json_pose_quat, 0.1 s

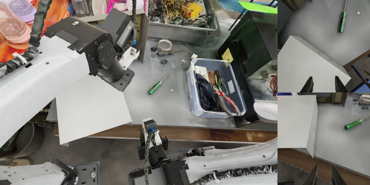R 125 -51 73, 85 18 -50, 20 -98 -1, 25. L 275 19 186, 25 -20 -95, -66 -75 -1, 39. Camera 32 13 585, 43 -11 -89, -12 -99 6
{"right": {"position": [0.125, -0.051, 0.073], "rotation": [0.053, -0.863, -0.087, -0.495], "gripper": 0.025}, "left": {"position": [0.275, 0.019, 0.186], "rotation": [0.052, 0.923, -0.348, 0.155], "gripper": 0.039}}

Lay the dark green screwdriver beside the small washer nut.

{"right": {"position": [0.125, -0.051, 0.072], "gripper": 0.026}, "left": {"position": [0.272, 0.020, 0.190], "rotation": [0.057, 0.922, -0.350, 0.156], "gripper": 0.040}}
